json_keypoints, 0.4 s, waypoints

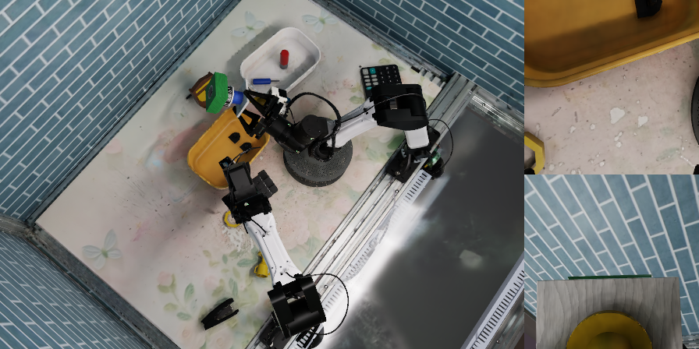R 427 -31 263, 96 11 26, 19 44 -88, 69. L 296 108 117, 27 -35 -90, -32 -91 26, 91. Camera 72 344 1417, 17 -21 -96, -79 -62 0
{"right": {"points": [311.4, -44.4, 232.4, 418.3, -50.7, 302.7, 435.0, -11.7, 224.0]}, "left": {"points": [263.3, 149.6, 224.4, 277.9, 57.0, 131.2, 313.4, 158.1, 102.4]}}

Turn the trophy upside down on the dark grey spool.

{"right": {"points": [311.3, -41.6, 231.3, 421.9, -37.5, 283.7, 430.6, -16.2, 241.5]}, "left": {"points": [289.9, 156.1, 274.4, 338.7, 42.7, 226.5, 360.1, 133.4, 164.4]}}
